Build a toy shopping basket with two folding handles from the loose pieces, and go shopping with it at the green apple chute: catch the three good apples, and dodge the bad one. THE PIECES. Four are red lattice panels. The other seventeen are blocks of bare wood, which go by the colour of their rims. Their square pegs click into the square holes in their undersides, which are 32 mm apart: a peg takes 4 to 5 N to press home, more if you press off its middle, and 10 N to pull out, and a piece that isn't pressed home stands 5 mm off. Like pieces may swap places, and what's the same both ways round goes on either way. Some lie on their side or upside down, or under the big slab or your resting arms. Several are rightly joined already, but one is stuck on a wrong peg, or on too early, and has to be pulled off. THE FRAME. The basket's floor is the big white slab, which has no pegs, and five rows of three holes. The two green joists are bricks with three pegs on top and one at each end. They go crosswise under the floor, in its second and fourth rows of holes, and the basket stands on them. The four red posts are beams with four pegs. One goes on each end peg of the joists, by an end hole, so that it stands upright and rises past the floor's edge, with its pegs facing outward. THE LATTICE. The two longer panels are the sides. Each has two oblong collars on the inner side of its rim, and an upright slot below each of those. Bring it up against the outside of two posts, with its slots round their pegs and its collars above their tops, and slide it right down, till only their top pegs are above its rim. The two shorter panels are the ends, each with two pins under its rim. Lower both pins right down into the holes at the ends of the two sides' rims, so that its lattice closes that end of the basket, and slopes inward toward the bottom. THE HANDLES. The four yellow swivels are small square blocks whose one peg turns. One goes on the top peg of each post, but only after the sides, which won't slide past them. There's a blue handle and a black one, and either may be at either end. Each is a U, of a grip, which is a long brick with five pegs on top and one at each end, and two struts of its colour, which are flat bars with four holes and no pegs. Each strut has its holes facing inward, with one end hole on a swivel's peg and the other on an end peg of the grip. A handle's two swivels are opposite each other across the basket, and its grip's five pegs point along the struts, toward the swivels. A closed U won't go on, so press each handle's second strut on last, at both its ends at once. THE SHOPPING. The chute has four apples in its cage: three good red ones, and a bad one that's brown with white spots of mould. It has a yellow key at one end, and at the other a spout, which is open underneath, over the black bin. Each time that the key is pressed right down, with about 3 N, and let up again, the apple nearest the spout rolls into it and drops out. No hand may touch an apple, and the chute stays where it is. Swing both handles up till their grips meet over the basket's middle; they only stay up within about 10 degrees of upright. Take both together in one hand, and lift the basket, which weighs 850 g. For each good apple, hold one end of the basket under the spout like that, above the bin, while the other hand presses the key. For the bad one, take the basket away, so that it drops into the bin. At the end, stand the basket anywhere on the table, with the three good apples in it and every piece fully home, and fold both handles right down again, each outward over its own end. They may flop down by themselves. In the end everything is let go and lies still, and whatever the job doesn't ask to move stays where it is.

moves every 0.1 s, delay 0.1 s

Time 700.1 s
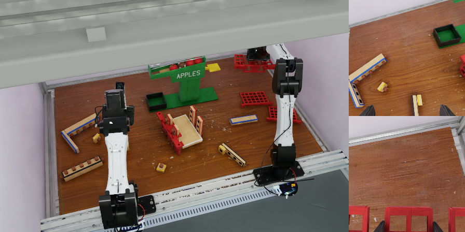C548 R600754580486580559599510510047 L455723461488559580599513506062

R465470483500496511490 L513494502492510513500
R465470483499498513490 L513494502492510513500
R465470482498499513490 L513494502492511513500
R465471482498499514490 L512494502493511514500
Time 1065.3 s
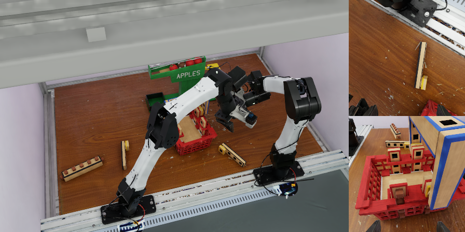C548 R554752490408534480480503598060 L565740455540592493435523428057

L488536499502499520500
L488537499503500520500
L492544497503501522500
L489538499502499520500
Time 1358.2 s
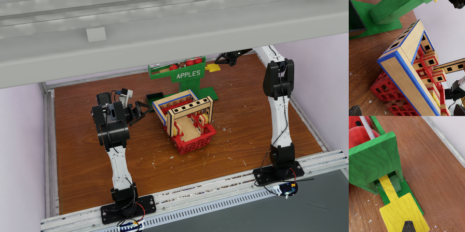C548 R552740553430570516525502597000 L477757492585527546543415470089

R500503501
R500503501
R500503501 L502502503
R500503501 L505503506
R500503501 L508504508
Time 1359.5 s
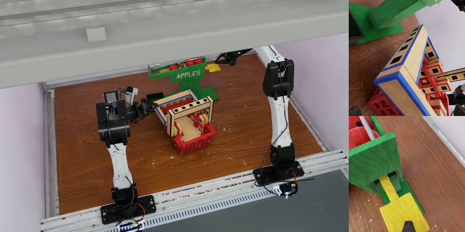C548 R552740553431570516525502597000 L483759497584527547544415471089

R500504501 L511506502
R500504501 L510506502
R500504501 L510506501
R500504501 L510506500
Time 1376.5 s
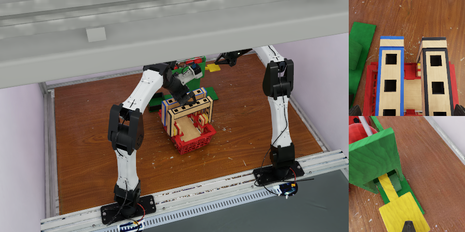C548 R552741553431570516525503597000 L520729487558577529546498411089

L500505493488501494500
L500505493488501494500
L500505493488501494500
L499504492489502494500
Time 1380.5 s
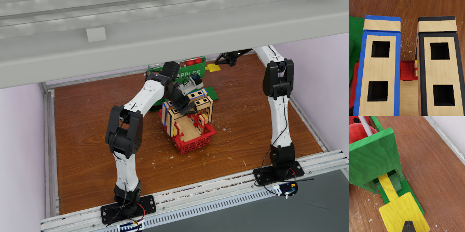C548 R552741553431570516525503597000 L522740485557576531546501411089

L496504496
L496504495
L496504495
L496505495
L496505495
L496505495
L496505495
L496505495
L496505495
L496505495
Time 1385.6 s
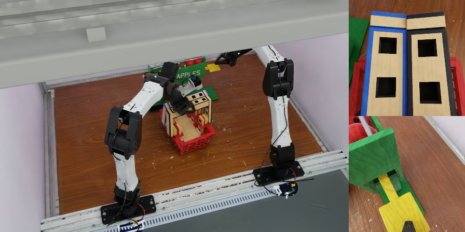C548 R552741553431570516525503597000 L521740484558575531545502411070

L499502500
L499502500
L499502500
L499502500
L499502500
L499502500
L499502500
L499502500
L499502500
hold
L499496500
L499491500
L499483500
L499475500
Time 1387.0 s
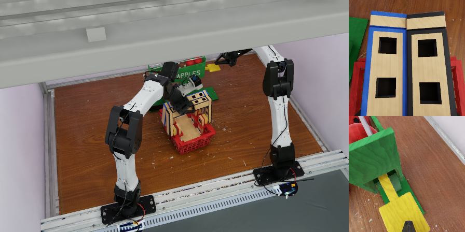C548 R552741553431570516525503597000 L521740484558576529544501410070

L500466499
L501457499503498497490
L504452501505499495490
L507447504508499493490
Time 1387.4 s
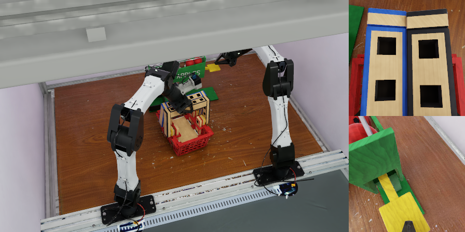C548 R552741553431570516525503597000 L518739482552582523545497411069

L511449507511500491490
L514452511513500490490
L516453513515501489490
L517453515516501488490
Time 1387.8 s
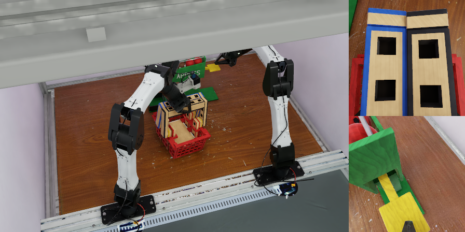C548 R552741553431570516525503597000 L516738480548586519547493412069

L517454515517501488490
L517454515517501488490
L517454516517501488490
L517454516517501488490
L511445515517499488490
L506437515517497488490
L492432515517493488490
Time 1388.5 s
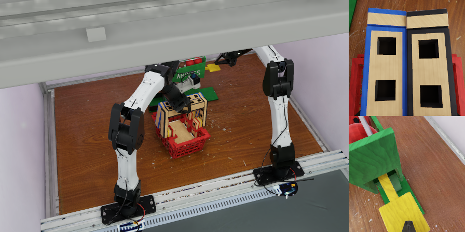C548 R552741553431570516525503597000 L516737480547586518547492412069

L482431516518489488490
L482435514518490489490
L479435510519488490490
L477431507521488490490
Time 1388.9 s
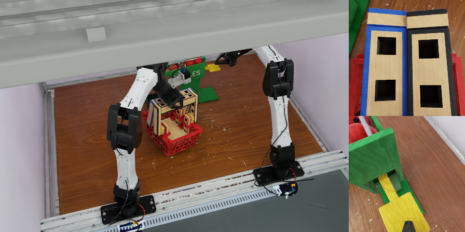C548 R552741553431570516525503597000 L506734482543588521558491419069

L479430507522488489490
L475432509523487490490
L473438510522486492490
L478442511522488492490
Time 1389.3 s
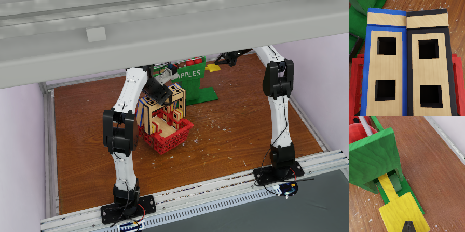C548 R552741553431570516525503597000 L494729482539588528569492428069

L476445512522487493490
L473446513522486494490
L479448513522488494490
L476450514522486496490
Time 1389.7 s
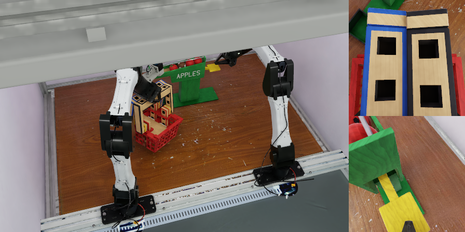C548 R552741553431570516525503597000 L483727483534588534580492440069

L473450515522485496490
L480451515522488496490
L476451517522486497490
L473451520522485499490
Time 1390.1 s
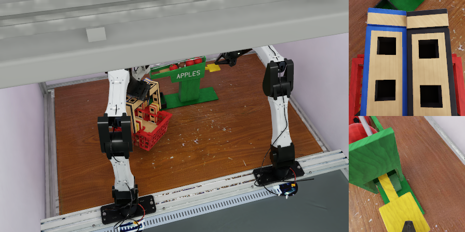C548 R552741553431570516525503597000 L471726484527588538588493454069

L482451519523488498490
L477451523523486500490
L474450527524484501490
L470451533524481501490
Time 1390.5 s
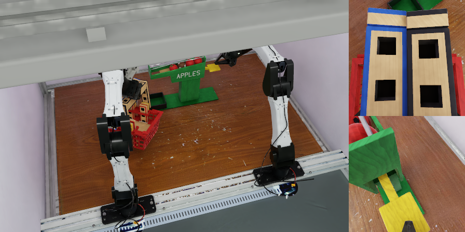C548 R552741553431570516525503597000 L462727484520589540594494468069

L465451539525479502490
L466452546526478504490
L468453550526477504490
L472453555526477505490
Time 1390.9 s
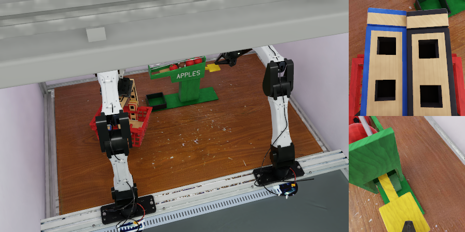C548 R552741553431570516525503597000 L452728487509591541599496488069

L481449549527483504490
L483449551528482505490
L489448553528483505490
L492448556528483506490
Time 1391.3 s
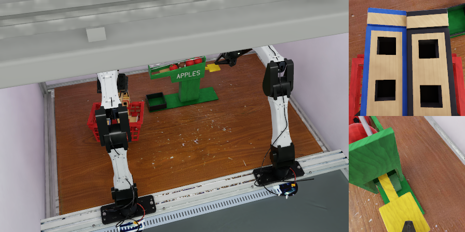C548 R552741553431570516525503597000 L446731494498591541600499506069

L496447550528488505490
L499445545528490505490
L501443542528492504490
L502443542527492505490
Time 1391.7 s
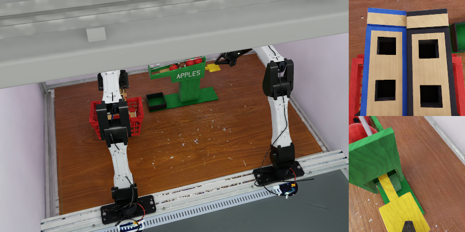C548 R552741553431570516525503597000 L444732501491591541598501518069

L503444542527493505490
L504446540526494505490
L503445535526495505490
L502444534526495505490
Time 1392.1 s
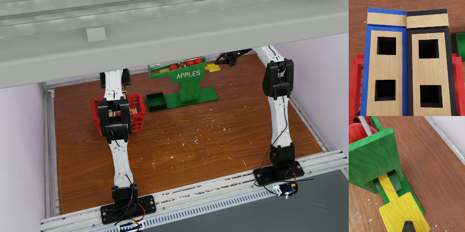C548 R552741553431570516525503597000 L445733506488590541597503523069

L502443534527495505490
L503442536527495505490
L503443535527496504490
L503443533527497504490
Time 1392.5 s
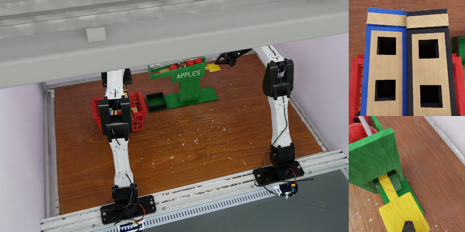C548 R552741553431570516525503597000 L446734508485590541597504526069

L502442530526498504490
L501441529526498504490
L501441529526498505490
L501442527526498504490
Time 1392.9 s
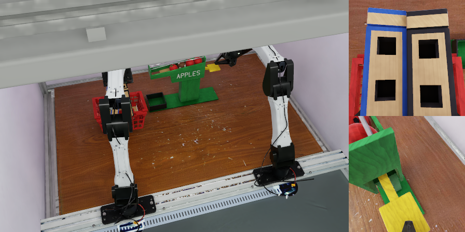C548 R552741553431570516525503597000 L446733509485590541596504527069

L502443527525499504490
L502443527525499504490
L502443527526499504490
L502444526526499504490
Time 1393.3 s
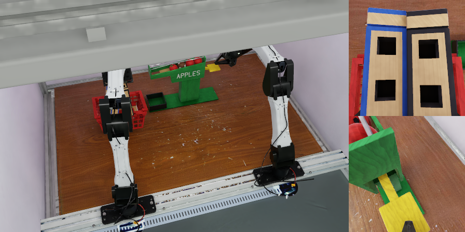C548 R552741553431570516525503597000 L446733509485590541596504527069

L502444526525499504490
L502444526525499504490
L502444526525499504490
L502444526526499504490
L502444526526499504490
L501445526525499504490
L501446524524499504490
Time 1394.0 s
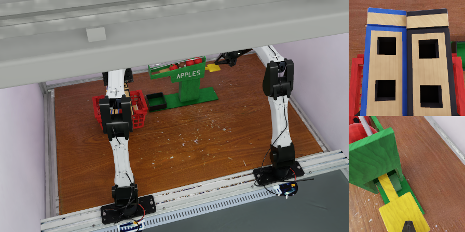C548 R552741553431570516525503597000 L446733510485589542596504527069

L500446524524499504490
L500447523524499504490
L500448523524499504490
L500448523524499504490
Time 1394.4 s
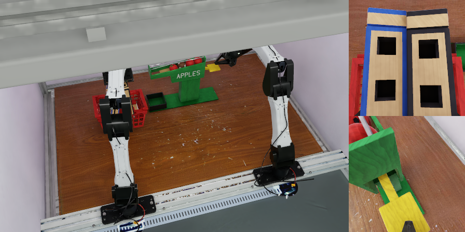C548 R552741553431570516525503597000 L446732510484589543596504527069

L500448523523499504490
L500448523523499504490
L501448523524499504490
L501449523523499503490
L501449522523499503490
L500449522523499503490
L500450522523499503490
L500449522523499503490
L500449522523500503490
L500449522523500503490
L500449523523500503490
L500450523523500503490
L500450522523499503490
L500449522523500503490
L500449522523500503490
L500450522523500503490
L500450522523500503490
L500449522523499503490
L500449522523499503490
L500449522523500503490
L500450523523500503490
L500449522523500503490
L500450522523500503490
L500450523523500503490
L500450522523500503490
L500449522523500503490
L500450523523499503490
L500449522523499503490
L500450522523500503490
L500449522523500504490
L500450523523500504490
L500450522523500503490
L500450522523499503490
L500450523523499503490
L500450523523500503490
L500449522523500503490
L500449522523500503490
L500450523523500503490
L500450523523500503490
L501449522523500503490
L501446525525500504490
L501443528527500504490
L502437532531500504490
L503432537535500504490
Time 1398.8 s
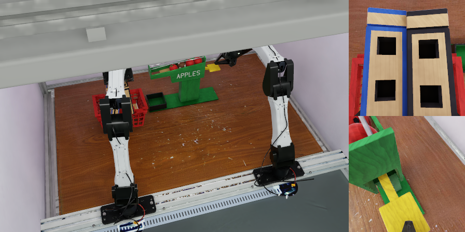C548 R552741553431570516525503597000 L446732511484588544596504528069

L503433535534500504490
L504429536536500504490
L503431529533499504490
L504426530535499504490
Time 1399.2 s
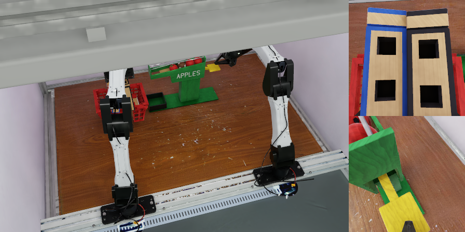C548 R552741553431570516525503597000 L447730515483585550596503527069

L503426527534499504490
L502426525533499504490
L501426522532499504490
L501426520531499504490
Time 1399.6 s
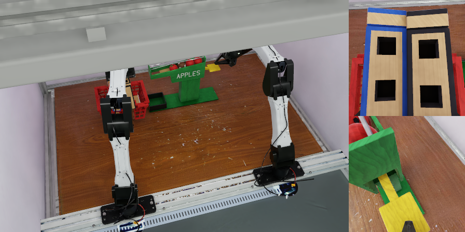C548 R552741553431570516525503597000 L447730517483583553596502527069

L501427519530499503490
L501427519530499503490
L501427519530499503490
L501427519530499503490
L501427519530499503490
L501427519530499503490
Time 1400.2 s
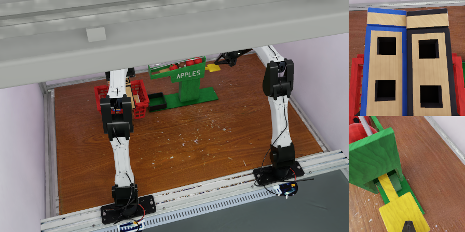C548 R552741553431570516525503597000 L447730518483582554596502527069

L501429519529499503490
L501431525531499504490
L501437531531500503490
L500446534530500503490
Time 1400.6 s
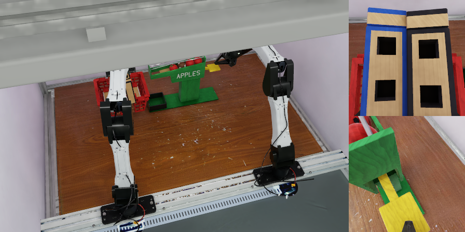C548 R552741553431570516525503597000 L448720517482576562596500528069

L500451535528500503490
L500453532527500503490
L500451529526500502490
L499453527525500502490
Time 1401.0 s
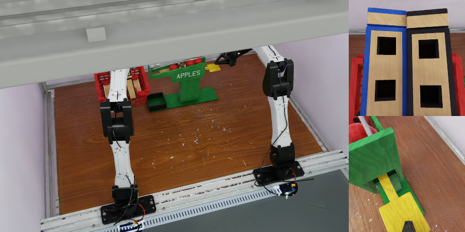C548 R552741553431570516525503597000 L449718521481571568596499528069

L499454525524500502490
L499455523523500502490
L499455522522500502490
L499455521522500502490
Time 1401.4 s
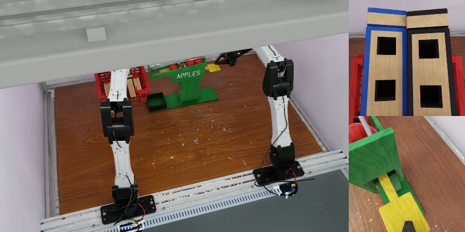C548 R552741553431570516525503597000 L449717522481569569596499528069

L499454521522500502490
L499454521522500502490
L499454521522500502490
L497459522520500502490
L495464522519499502490
L492471523517499502490
L490475523515499502490
L490478524514500501490
L491481524513500501490
L490484525512500501490
L489486525511500501490
L490488525511500501490
L490490526510501501490
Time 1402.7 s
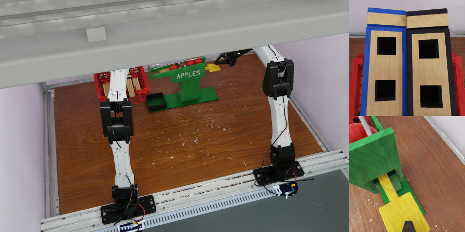C548 R552741553431570516525503597000 L448718522480569569596499529069

L491493527509501501490
L491493527509501501490
L492492527510501501490
L494487526511501501490
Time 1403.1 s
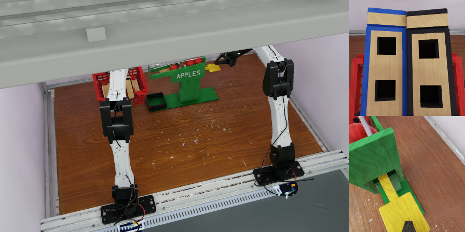C548 R552741553431570516525503597000 L447720522480571567596499529069

L494484526512501501490
L494484526512501501490
L494484526512501501490
L494484526512501501490
L494484526512501501490
L495483525512502501490
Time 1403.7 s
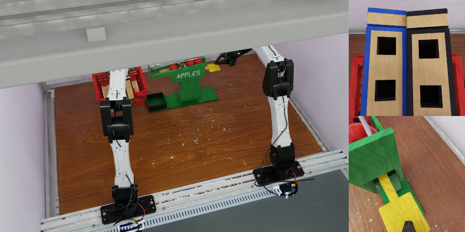C548 R552741553431570516525503597000 L446720522480572567596500529069

L496482523512501502490
L498480519512501501490
L500478517512501501490
L500479516512501501490
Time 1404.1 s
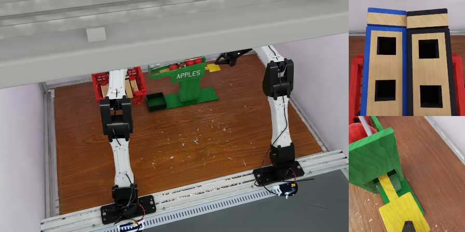C548 R552741553431570516525503597000 L445722524480571567596499529069

L500479516511501501490
L500479516511501501490
L500480515511501501490
L500481515511501501490
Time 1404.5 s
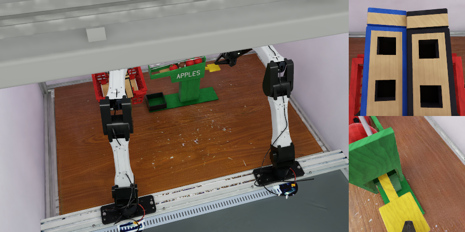C548 R552741553431570516525503597000 L445721525480570568596499529069

L500482515510501501490
L500482515510501501490
L500486512508501500490
L500489510506501500490
L500494506503500499490
L499498503501500499490
L499501501500500499490
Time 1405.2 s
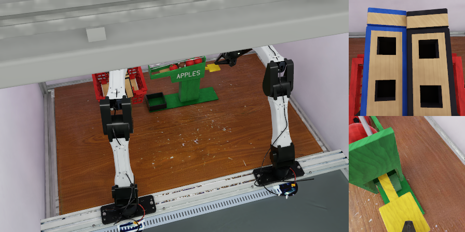C548 R552741553431570516525503597000 L445721525480571568596499529069

L499502501499500498490
L499503501499500498490
L500502502499500498490
L501500503
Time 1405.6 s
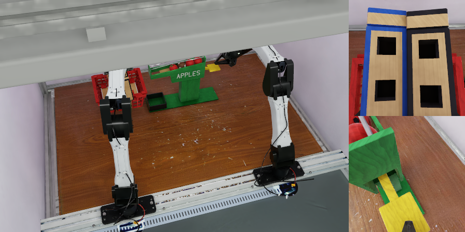C548 R552741553431570516525503597000 L445723522481575564596500529069

L501500503501500499490
L500501503500499499490
L500500503
L500499504
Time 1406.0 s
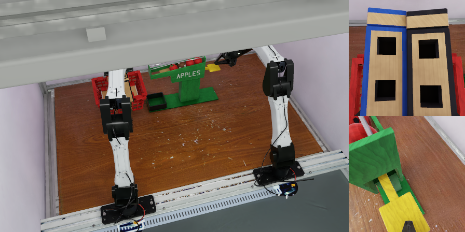C548 R552741553431570516525503597000 L445724521481577561596500529069

L500498505
L500497506503499499490
L500497506503499499490
L500497507504500499490
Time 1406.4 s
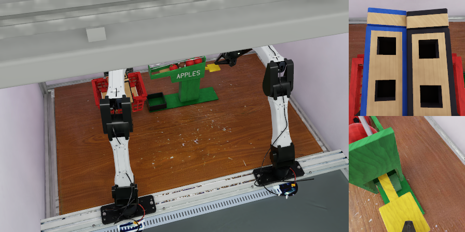C548 R552741553431570516525503597000 L445725521482578560596500529069

L500497507504500499490
L500497507504500499490
L500497507504499499490
L500497507503499499490
L506497508504499499490
L512496509504500500490
L523496511504500500490
L532496514504500500490
L538496515504500500490
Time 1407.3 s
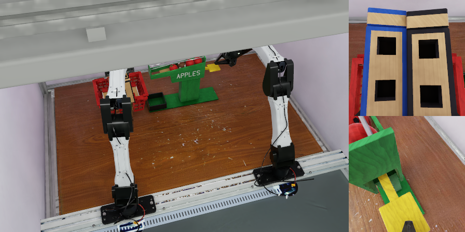C548 R552741553431570516525503597000 L447725521481578560596500529069

L535496514504500499490
L527496510504498499490
L512496507503497500490
L507496506503496502490
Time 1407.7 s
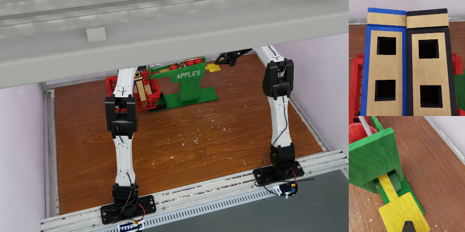C548 R552741553431570516525503597000 L460725524486577562597497525069

L506496506503496502490
L507496506503496502490
L510496506503497502490
L509496506503498501490
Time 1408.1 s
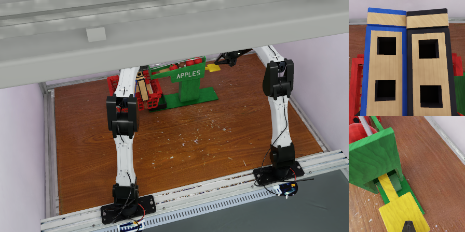C548 R552741553431570516525503597000 L461725525484576562596498527069

L509496505502498501490
L508496505502498501490
L508496506502498502490
L507497504502498502490
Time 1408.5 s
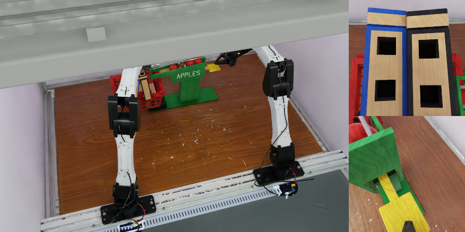C548 R552741553431570516525503597000 L464725526485576563596497527069

L505498503502498502490
L502498503502497502490
L500498503502497502490
L500498503502497502490
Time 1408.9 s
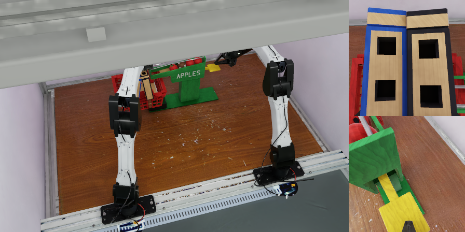C548 R552741553431570516525503597000 L465724526485576563596497527069

L500498503502498502490
L501498503502498502490
L501498503502498502490
L501498503502498502490
R501507499500501499500 L501498503502498502490
R502514498499501499500 L501498503502498502490
R503521497498502498500 L501498503
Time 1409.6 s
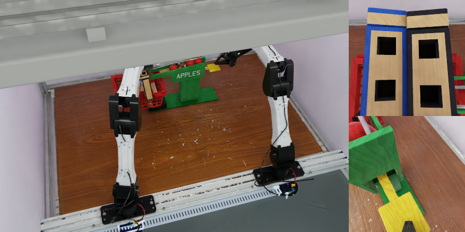C548 R552742553431571515525504597000 L465724526484576563596498528069

R504517497499502497500 L500499503
R506517496499503496500 L499499503
R507521495498503495500 L499499503
R509527494496504494500 L499499503
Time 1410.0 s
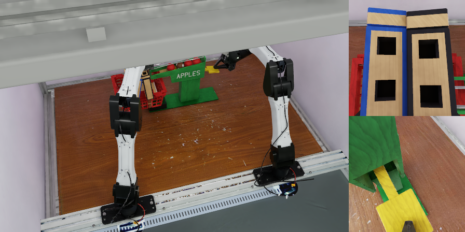C548 R552747552430570515525504597000 L466724526482575563596498528069

R510531493494504493500 L499499503
R510528494494504493500 L499499503
R510528493493504492500 L499500503
R510527493492503492500 L499499503
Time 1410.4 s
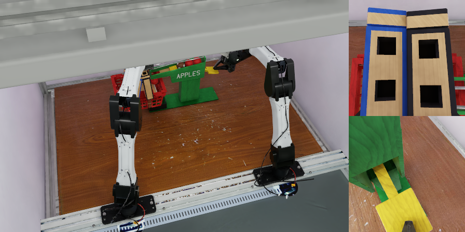C548 R551748552430569517525501597000 L465724526482575563596499529069

R510527493492503492500 L499499503
R510527493492503492500 L499499503
R510527493492503492500 L499499503
R509519494493503493500 L500499503
